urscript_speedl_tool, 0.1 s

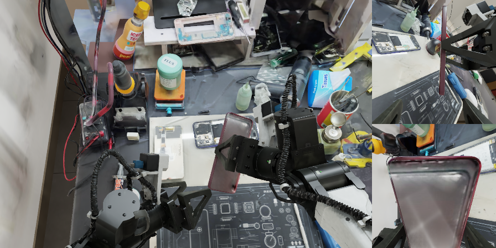R 98 663 279, -53 71 46, 81 59 2, 72. L 14 675 207, 76 31 57, 59 -69 -42, 77. Camera 811, 0 88 47, 100 0 0

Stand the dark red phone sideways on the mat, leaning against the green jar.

speedl(in_tool([0.000, 0.000, 0.000, 0.00, 0.00, 0.00]), a=5) # right
rq_move(171) # right
speedl(in_tool([-0.005, -0.002, 0.001, 0.00, 0.00, 0.00]), a=5) # left
rq_move(49) # left
